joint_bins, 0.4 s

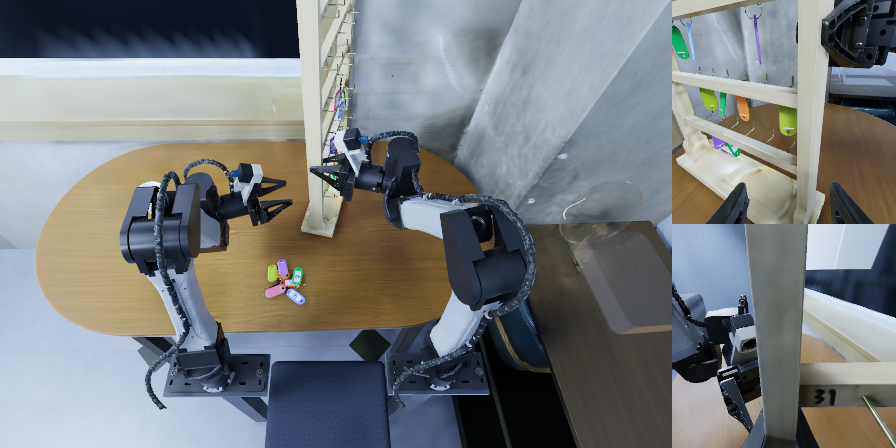R joints 16 97 50 45 -60 -1, 365 26 244, 24 97 0, 97 -24 0, 14. L joints 6 110 38 73 78 0, 366 102 154, 30 -95 0, -95 -30 -2, 55. Camera -172 5 835, 55 -3 -83, -1 -100 2

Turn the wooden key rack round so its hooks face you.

154 127 128 127 191 128 0 155 115 112 130 126 127 153
